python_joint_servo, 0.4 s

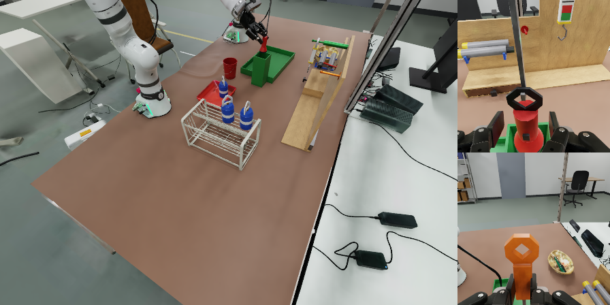R joints 76 -13 -29 -113 53 150 -70, 423 2 579, 17 89 -42, 98 -18 1, 22. L joints -43 8 -23 -123 83 132 -118, 412 7 271, 84 -10 -54, -12 -99 0, 59. Camera 814 -1087 757, -30 51 -80, 87 50 -1
right.servo_j([1.323, -0.233, -0.500, -1.978, 0.927, 2.610, -1.218])
right.gripper.move(0.022)
left.servo_j([-0.743, 0.133, -0.405, -2.147, 1.456, 2.312, -2.056])
left.gripper.move(0.059)

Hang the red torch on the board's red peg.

right.gripper.move(0.000)
left.servo_j([-0.743, 0.141, -0.404, -2.141, 1.462, 2.312, -2.058])
left.gripper.move(0.054)
